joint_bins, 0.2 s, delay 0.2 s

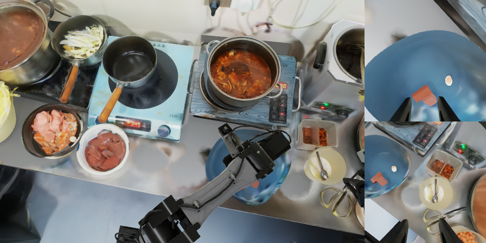R joints -31 76 81 -79 -30 -60, 267 -286 254, 47 31 -83, 55 -83 0, 44. L joints -44 103 88 -66 -12 -84, 293 1 135, 25 6 -97, 64 -76 12, 37. Camera 89 139 1018, 32 5 -95, 17 -99 0

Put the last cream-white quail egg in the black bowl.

128 128 128 128 128 128 122 122 144 144 129 127 126 103
